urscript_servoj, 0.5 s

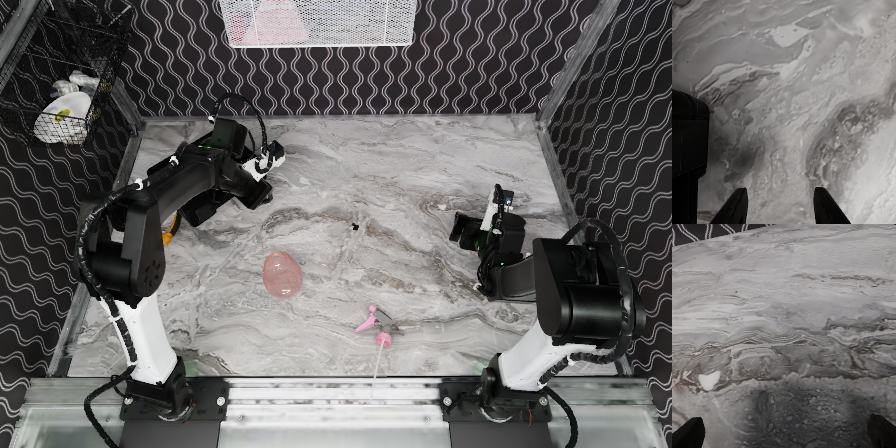R joints -4 96 22 46 1 8, 383 -333 41, 87 -7 -49, -15 -98 -12, 93. L joints -13 113 83 -36 11 30, 443 170 72, 34 -27 -90, -70 -71 -5, 40. Camera -102 -22 852, 51 2 -86, 0 -100 -2
servoj([-0.0770, 1.6808, 0.3766, 0.7989, 0.0157, 0.1472]) # right
rq_move(0) # right
servoj([-0.2231, 1.9751, 1.4416, -0.6273, 0.1980, 0.5224]) # left
rq_move(146) # left

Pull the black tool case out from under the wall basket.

servoj([-0.0338, 1.9636, 1.4684, -0.6518, 0.4074, 0.6990]) # left
rq_move(144) # left
